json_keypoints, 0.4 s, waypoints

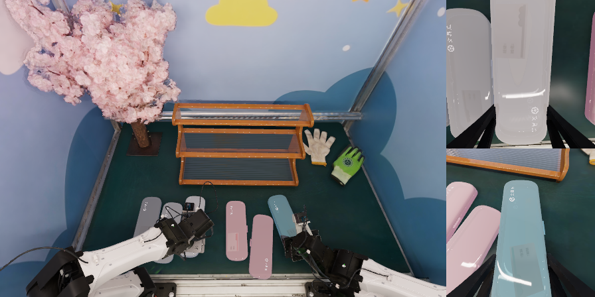R 172 -188 40, 69 17 -70, 23 -97 -2, 71. L 159 173 41, 33 -3 -94, -6 -100 0, 71. Camera -117 72 877, 63 -2 -78, -1 -100 2
{"right": {"points": [89.2, -208.8, 124.7, 161.6, -143.5, 41.2, 182.2, -232.1, 39.3]}, "left": {"points": [118.6, 175.9, 153.8, 155.8, 127.6, 40.9, 161.6, 218.0, 40.5]}}

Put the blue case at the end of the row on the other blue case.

{"right": {"points": [88.6, -209.8, 124.7, 166.9, -167.8, 40.3, 177.5, -217.2, 40.6]}, "left": {"points": [117.9, 176.8, 153.4, 156.6, 148.3, 40.6, 159.8, 198.5, 40.3]}}
